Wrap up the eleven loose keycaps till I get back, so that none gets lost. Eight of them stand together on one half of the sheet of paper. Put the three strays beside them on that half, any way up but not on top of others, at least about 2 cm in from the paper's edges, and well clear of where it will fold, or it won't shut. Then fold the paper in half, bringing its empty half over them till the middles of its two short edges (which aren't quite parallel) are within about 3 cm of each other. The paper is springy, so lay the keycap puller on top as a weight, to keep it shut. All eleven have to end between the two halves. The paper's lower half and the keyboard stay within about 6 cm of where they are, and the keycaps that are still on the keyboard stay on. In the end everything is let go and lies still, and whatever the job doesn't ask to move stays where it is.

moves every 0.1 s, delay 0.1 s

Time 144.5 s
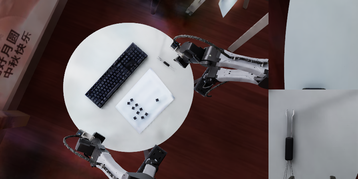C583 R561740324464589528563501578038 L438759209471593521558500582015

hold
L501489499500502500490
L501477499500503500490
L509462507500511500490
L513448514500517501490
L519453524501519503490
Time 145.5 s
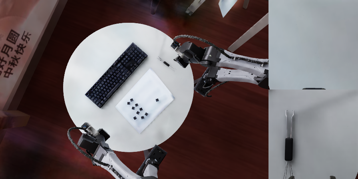C583 R561740324464589528563501578038 L449747218478594527575499566015

L535492529501514501490
L532490530501513502490
L531490530502513502490
L531491529501512502490
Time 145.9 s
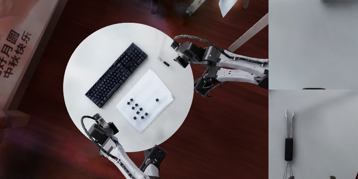C583 R561740324464589528563501578038 L461748227483594529585499552015

L531491529501511502490
L531491529502511502490
L530491529502511502490
L529493529502511502490
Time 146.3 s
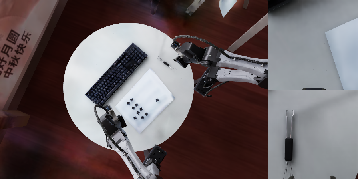C583 R561740324464589528563501578038 L473748237489594532593498538015

L529494530502511502490
L526495530502511503490
L514495522502506503490
L505504517502506503490
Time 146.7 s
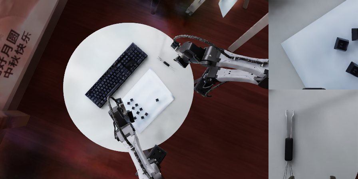C583 R561740324464589528563501578038 L485748244494594533597498524015

L498509514502505503490
L498513514502506503490
L499511510502506502490
L499509508502505502490
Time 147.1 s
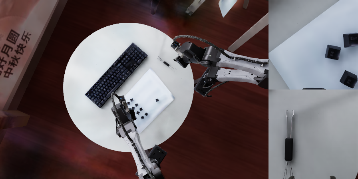C583 R561740324464589528563501578038 L486752247495594533598498519015

L499507508503504502490
L499507508502503502490
L499506507502503501490
L499505507502502501490
